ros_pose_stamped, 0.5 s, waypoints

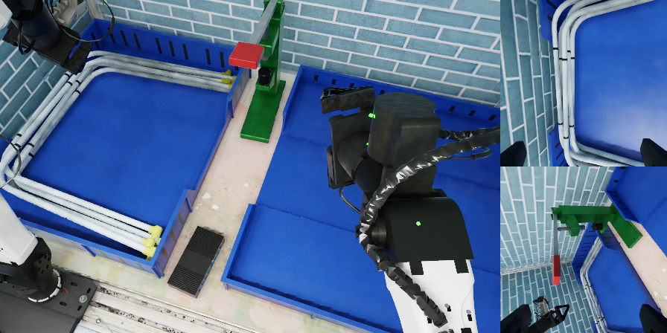R 310 -169 349, 78 44 -44, -34 -29 -89, 94. L 385 389 273, 31 33 -89, -2 -94 -35, 93. Camera -63 -160 800, 50 17 -85, 29 -96 -1
right_pose: {position: {x: 0.3103, y: -0.1689, z: 0.3489}, orientation: {x: -0.750, y: 0.398, z: -0.285, w: 0.445}}
right_gripper: {position: 0.0937}
left_pose: {position: {x: 0.3846, y: 0.3892, z: 0.2732}, orientation: {x: -0.972, y: 0.036, z: -0.155, w: 0.175}}
left_gripper: {position: 0.0933}

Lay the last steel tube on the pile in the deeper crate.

right_pose: {position: {x: 0.3103, y: -0.1689, z: 0.3493}, orientation: {x: -0.750, y: 0.398, z: -0.284, w: 0.445}}
right_gripper: {position: 0.0942}
left_pose: {position: {x: 0.3867, y: 0.3886, z: 0.2690}, orientation: {x: -0.973, y: 0.038, z: -0.148, w: 0.173}}
left_gripper: {position: 0.0939}
